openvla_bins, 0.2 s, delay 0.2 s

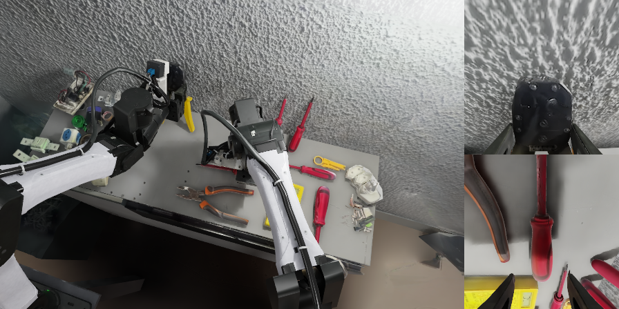R 54 39 721, 6 25 97, 18 -95 24, 53. L -150 -176 719, 29 -74 61, 95 28 -11, 56. Camera 750, 0 -36 -93

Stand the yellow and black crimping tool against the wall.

128 131 136 128 128 128 150 128 128 128 127 128 128 248
